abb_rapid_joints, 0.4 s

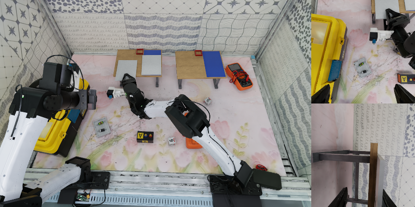R joints 53 150 104 37 32 -85, 484 177 92, 93 34 -15, 15 5 99, 44. L joints -12 56 73 -71 -7 -8, 235 287 281, 57 0 -82, 0 -100 0, 93. Camera -143 -3 863, 53 3 -85, 3 -100 -2
T_ROB_R: MoveAbsJ [52.9,149.9,104.0,36.9,32.0,-85.2], vmax, fine, tool0;
T_ROB_R: g_MoveTo 44.3;
T_ROB_L: MoveAbsJ [-11.6,55.9,72.7,-70.9,-7.5,-8.3], vmax, fine, tool0;
T_ROB_L: g_MoveTo 92.6;

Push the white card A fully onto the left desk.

T_ROB_R: MoveAbsJ [50.5,154.0,112.0,32.8,29.2,-85.7], vmax, fine, tool0;
T_ROB_R: g_MoveTo 43.7;
